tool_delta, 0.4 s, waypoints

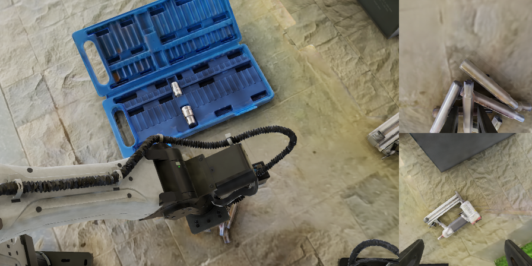R 485 394 268, 3 87 48, 100 -1 -5, 94. L -5 692 127, 21 97 8, 36 0 -93, 23. Camera 716, -4 94 35, 100 4 0

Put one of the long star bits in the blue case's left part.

L498499497500500500499
